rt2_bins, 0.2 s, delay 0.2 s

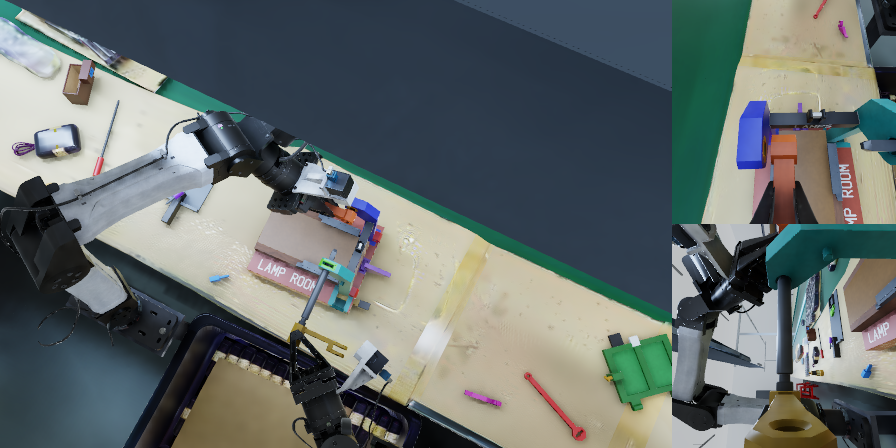R 94 56 185, 66 75 0, 0 0 -100, 20. L 301 107 188, 4 -70 -72, -100 -7 1, 14. Camera 64 -26 1053, 24 12 -96, 45 -89 0

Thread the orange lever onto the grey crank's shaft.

0 133 129 128 128 128 128 255 128 128 128 128 128 128 255
